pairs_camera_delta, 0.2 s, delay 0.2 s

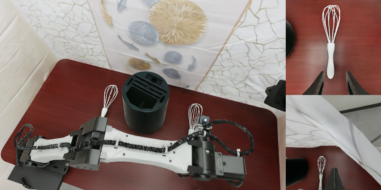R 353 -12 517, -1 -28 96, 94 33 11, 0. L 175 168 635, 21 -5 98, 96 22 -19, 39. Camera 717, 0 -48 -88

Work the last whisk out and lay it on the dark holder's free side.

R: position x=+0 y=+0 z=+0 rotation rx=-0.1 ry=-0.1 rz=+0.0 | L: position x=-18 y=-36 z=-42 rotation rx=+2.2 ry=-3.6 rz=+1.6 grip=+1
